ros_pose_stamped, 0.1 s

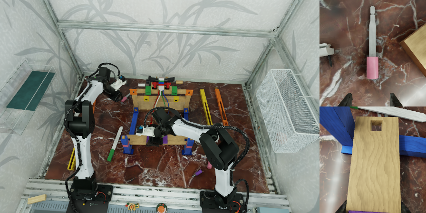R 261 61 55, -5 60 -80, 100 8 -1, 54. L 526 264 70, 37 -25 -90, -56 -83 0, 43. Camera -155 -23 967, 57 3 -82, 6 -100 0
right_pose: {position: {x: 0.2610, y: 0.0609, z: 0.0549}, orientation: {x: -0.645, y: -0.696, z: -0.212, w: 0.235}}
right_gripper: {position: 0.0545}
left_pose: {position: {x: 0.5257, y: 0.2638, z: 0.0698}, orientation: {x: 0.930, y: -0.287, z: 0.218, w: 0.067}}
left_gripper: {position: 0.0433}

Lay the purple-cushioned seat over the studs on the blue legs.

right_pose: {position: {x: 0.2591, y: 0.0601, z: 0.0457}, orientation: {x: -0.647, y: -0.697, z: -0.205, w: 0.231}}
right_gripper: {position: 0.0434}
left_pose: {position: {x: 0.5256, y: 0.2640, z: 0.0698}, orientation: {x: 0.930, y: -0.287, z: 0.218, w: 0.067}}
left_gripper: {position: 0.0430}
